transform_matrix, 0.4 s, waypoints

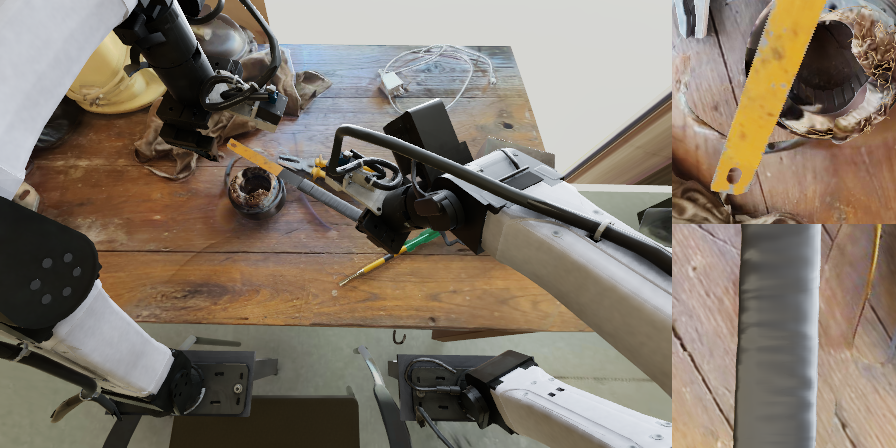R 250 -55 100, 23 41 -88, 86 -50 -1, 23. L 362 166 183, 7 -2 -100, -98 21 -7, 88. Camera 54 -14 559, 38 1 -92, 2 -100 -1
right matrix: 0.448 0.863 0.233 0.250 0.757 -0.505 0.415 -0.055 0.476 -0.009 -0.880 0.100; gripper: 0.023
left matrix: -0.206 -0.976 0.071 0.362 -0.978 0.205 -0.022 0.166 0.007 -0.074 -0.997 0.183; gripper: 0.088

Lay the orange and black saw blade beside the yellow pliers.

right matrix: 0.668 0.651 0.361 0.300 0.569 -0.759 0.316 -0.098 0.480 -0.006 -0.877 0.097; gripper: 0.000
left matrix: -0.033 -0.995 0.094 0.395 -0.999 0.030 -0.030 0.147 0.027 -0.095 -0.995 0.187
